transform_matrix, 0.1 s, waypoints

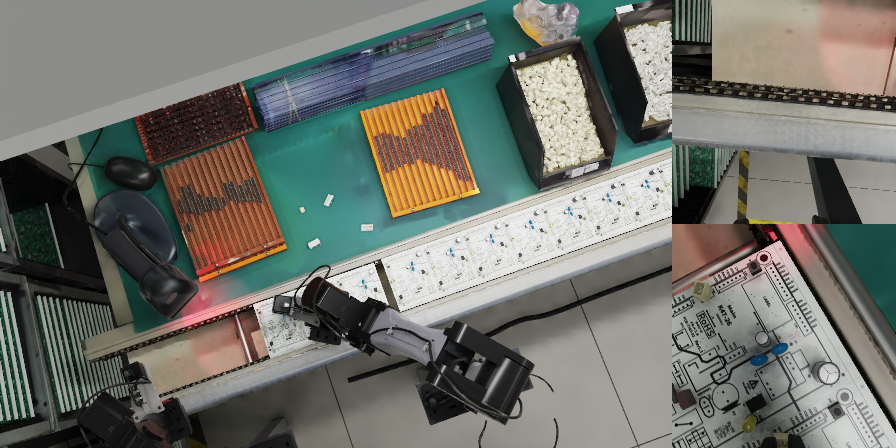R 236 26 9, 26 46 -85, 87 -49 -1, 7. L 142 320 104, 17 2 -99, 10 -100 0, 30. Camera 149 -5 1337, 18 -6 -98, -33 -94 0
right matrix: 0.421 0.870 0.257 0.236 0.737 -0.493 0.462 0.026 0.529 -0.006 -0.849 0.009; gripper: 0.007
left matrix: 0.982 0.095 0.165 0.142 0.093 -0.995 0.018 0.320 0.166 -0.002 -0.986 0.104; gripper: 0.030

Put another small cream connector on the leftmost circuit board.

right matrix: 0.421 0.869 0.262 0.237 0.740 -0.496 0.455 0.027 0.525 0.003 -0.851 0.009; gripper: 0.004
left matrix: 0.982 0.094 0.164 0.142 0.092 -0.996 0.016 0.320 0.165 -0.001 -0.986 0.105
